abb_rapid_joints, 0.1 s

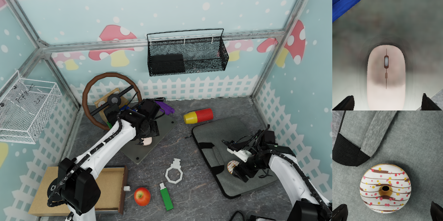R joints -13 75 48 -52 -15 -53, 249 -317 86, 24 21 -95, 66 -75 0, 92. L joints -33 111 102 -61 -16 -38, 400 104 170, 43 5 -90, 15 -99 2, 77. Camera -50 1 861, 64 0 -77, -4 -100 -3
T_ROB_R: MoveAbsJ [-12.7,75.4,48.5,-52.1,-14.8,-52.9], vmax, fine, tool0;
T_ROB_R: g_MoveTo 92.0;
T_ROB_L: MoveAbsJ [-33.5,110.6,102.4,-61.4,-15.6,-38.0], vmax, fine, tool0;
T_ROB_L: g_MoveTo 76.6;

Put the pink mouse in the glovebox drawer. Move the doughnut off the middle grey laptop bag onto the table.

T_ROB_R: MoveAbsJ [-10.6,77.6,45.3,-44.4,-14.3,-49.3], vmax, fine, tool0;
T_ROB_L: MoveAbsJ [-32.6,112.3,99.5,-56.6,-14.9,-37.2], vmax, fine, tool0;
T_ROB_L: g_MoveTo 77.7;
